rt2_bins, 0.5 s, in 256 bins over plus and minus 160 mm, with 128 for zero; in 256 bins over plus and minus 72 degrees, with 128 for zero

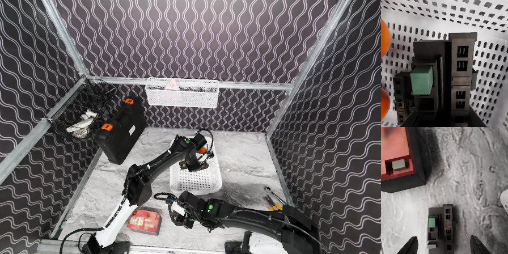R 136 -9 90, 21 52 -83, 92 -38 0, 57. L 365 -84 92, 10 -21 -97, -96 -27 -5, 41. Camera -74 -43 884, 68 -2 -73, -1 -100 1

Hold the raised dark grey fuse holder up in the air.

0 170 105 200 168 155 106 71 120 162 169 92 129 160 255
